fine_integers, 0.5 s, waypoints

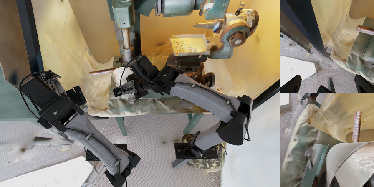R 235 98 253, 39 56 -73, 74 28 61, 6. L 138 334 322, 61 33 -72, 47 -88 0, 92. Camera -155 38 823, 53 1 -85, -1 -100 -2
23544,9830,25275,14681,24705,11231,620,13814,33388,32232,-26640,-6701,-10837,9200

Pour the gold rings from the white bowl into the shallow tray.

22604,13845,20275,13957,25503,8793,464,13707,33414,32197,-26668,-6734,-10815,9200
